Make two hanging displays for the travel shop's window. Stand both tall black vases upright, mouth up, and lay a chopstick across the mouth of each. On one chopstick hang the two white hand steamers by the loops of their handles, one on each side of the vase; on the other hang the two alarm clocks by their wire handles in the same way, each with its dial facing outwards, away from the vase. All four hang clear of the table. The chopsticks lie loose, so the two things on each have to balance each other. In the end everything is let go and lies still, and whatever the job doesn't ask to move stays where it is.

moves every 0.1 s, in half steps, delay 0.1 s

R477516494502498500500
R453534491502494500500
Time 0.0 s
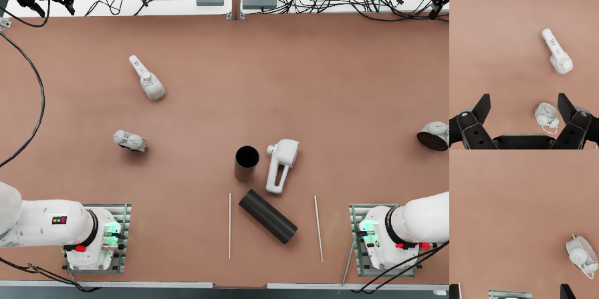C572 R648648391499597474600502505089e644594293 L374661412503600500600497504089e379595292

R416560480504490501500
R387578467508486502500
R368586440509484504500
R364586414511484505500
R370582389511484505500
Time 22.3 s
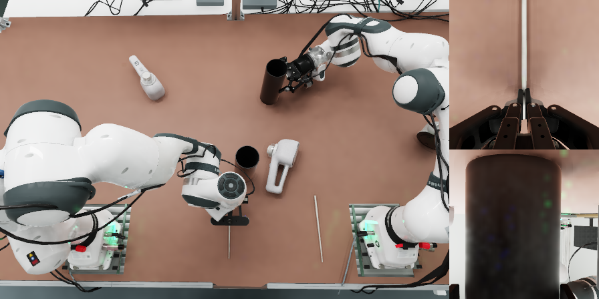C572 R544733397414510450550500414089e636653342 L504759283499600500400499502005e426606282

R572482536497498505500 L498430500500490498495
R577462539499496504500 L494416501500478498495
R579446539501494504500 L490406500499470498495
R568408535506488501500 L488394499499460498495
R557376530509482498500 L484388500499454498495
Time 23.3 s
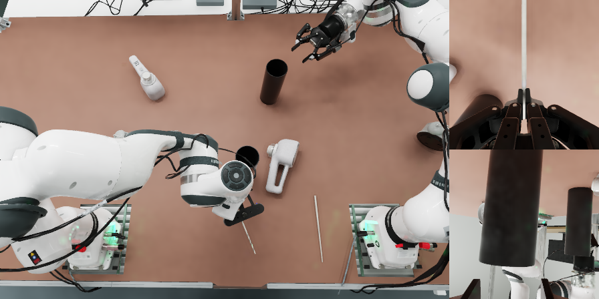C572 R564701406424524439564507423053e641643339 L506735285498600501409499459005e413597273

R544432321519470488478 L480388497499438498495
R547466293521468489489 L482392496499438498495
R550488282523470491500 L484394496499438498495
R548506279525472490500 L485396494497438495495
R546518279527472490500 L487396495497440495495
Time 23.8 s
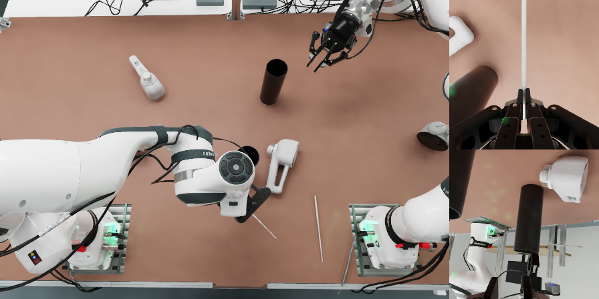C572 R570688380441540430579509439026e640616323 L505719287498600502431499427005e404592266

R544532280529472488500 L485396494497440495495
R541542284529472488500 L485396494497440497495
R540558288529470488500 L485398494497440497495
R537570293529470490500 L485398494495438495495
R535586301529468490500 L486400497495438495495
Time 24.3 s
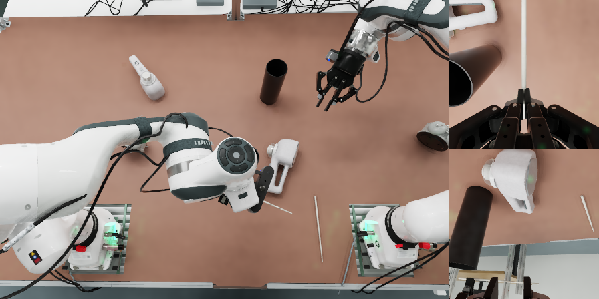C572 R576694346460556428590510457026e637596298 L504703288497600502464501407005e397590261

R533598308529468490500 L484400498495440495495
R533610319529468488500 L482402506497440495495
R535618327529468488500 L483404512495440495495
R535624334529468488500 L479436530495440495495
R536624338529468488500 L475468543495440495495
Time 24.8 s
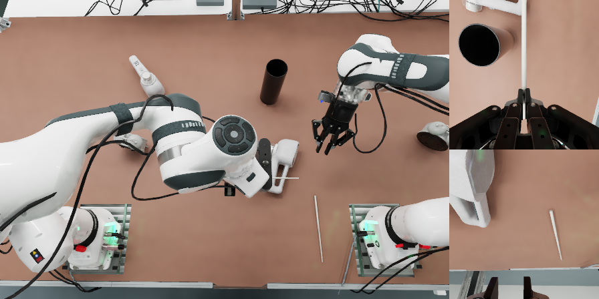C572 R578713315479571433597507477026e635590277 L503688293498600502503502400005e393590258

R537626342527470490500 L474514541495440497495
R537624344525472491500 L476548533493440496495
R532618357522476493500 L484570517493446494495
R531614370520478494500 L494582507495452495495
R527596404513484497500 L499574496495468495495
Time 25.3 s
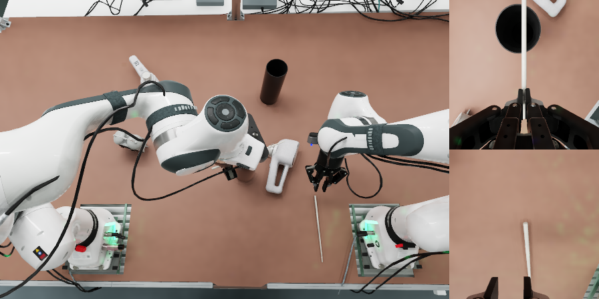C572 R582737289498582443600500496026e632589268 L499692303497600501540502408005e393590259

R522584433506490499500 L502560492495482495495
R516558461 L502534492497492495495
R508536473 L502512492499498494495
R505520479493502504500 L501498494
R505512481495502505500 L499494494
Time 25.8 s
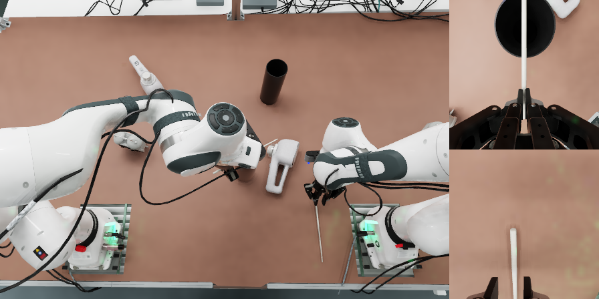C572 R584748280503586449600498503026e628590271 L499702303497600499549501413005e397590263

R504506484495502505500 L499494494
R504504484495502503500 L497494493
R508504485 L496494493
R509504488 L493492494
R509504490 L493490494
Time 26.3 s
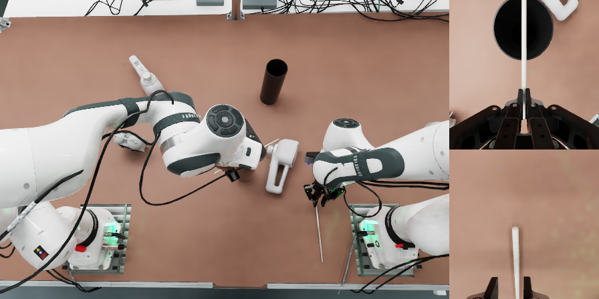C572 R584749279501585448600499502026e628590272 L500703303499600500549500413005e396590262

R505502495 L493490494
L495494495
L499498498
hold
hold
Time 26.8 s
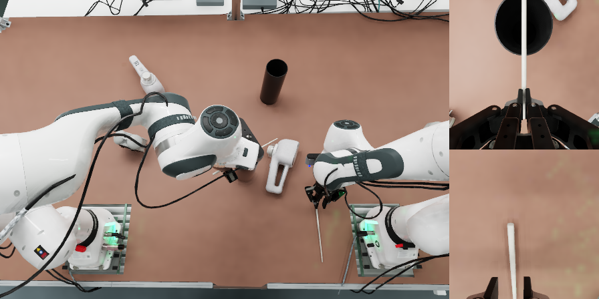C572 R585749278502585447600499502026e628590272 L499701302500600500550500413005e395590260

L504502501
L504502501
L504502501
L504502501
L504502501
L504502501
L504502501
L504502501
L504502501
L504502501
L504502501
R500512502 L508510502
R498524501 L511516505498498500495
